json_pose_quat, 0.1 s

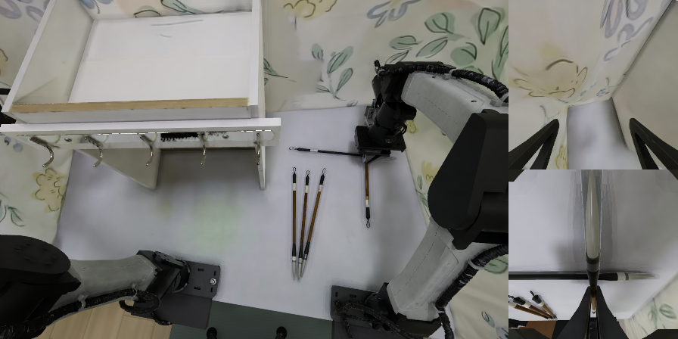R 351 -208 23, -24 -3 -97, 4 -100 2, 7. L 272 510 314, 83 0 -55, 0 -100 0, 94. Camera 89 13 614, 31 12 -94, 15 -99 -7
{"right": {"position": [0.351, -0.208, 0.023], "rotation": [0.012, 0.992, 0.016, -0.123], "gripper": 0.007}, "left": {"position": [0.272, 0.510, 0.314], "rotation": [0.000, -0.881, -0.002, -0.474], "gripper": 0.094}}

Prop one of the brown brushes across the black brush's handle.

{"right": {"position": [0.348, -0.204, 0.020], "rotation": [0.001, 0.991, 0.005, -0.131], "gripper": 0.000}}
